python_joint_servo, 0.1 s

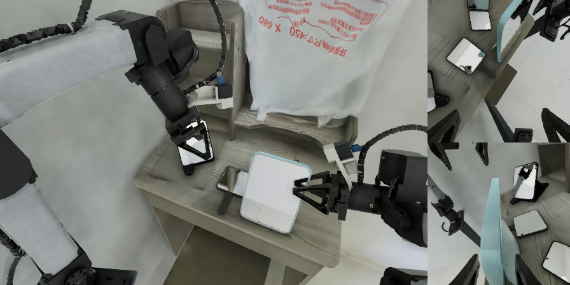R joints -1 60 12 12 -73 -9, 201 -154 131, 26 95 -18, 84 -32 -43, 41. L joints -32 99 99 -83 30 35, 240 63 219, -17 -48 -86, -90 -28 34, 92. Camera -87 -4 555, 70 9 -71, 8 -100 -4
right.servo_j([-0.021, 1.048, 0.212, 0.201, -1.265, -0.158])
right.gripper.move(0.041)
left.servo_j([-0.557, 1.728, 1.724, -1.440, 0.518, 0.604])
left.gripper.move(0.092)

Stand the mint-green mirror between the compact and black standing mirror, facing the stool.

right.servo_j([-0.011, 1.039, 0.209, 0.282, -1.248, -0.131])
right.gripper.move(0.040)
left.gripper.move(0.093)
